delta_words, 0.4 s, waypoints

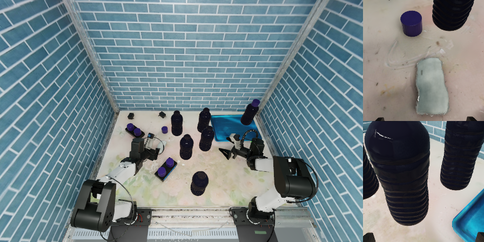R 277 776 477, -75 27 60, 62 -1 78, 93. L -156 792 458, 30 62 72, 93 0 -38, 72. Camera 882, 1 76 65, 100 -2 0

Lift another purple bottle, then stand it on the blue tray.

R left 13 down 8 near 20 tipnear 1 ccw 4 tipleft 1 open 1 L right 0 tipaway 0 open 1
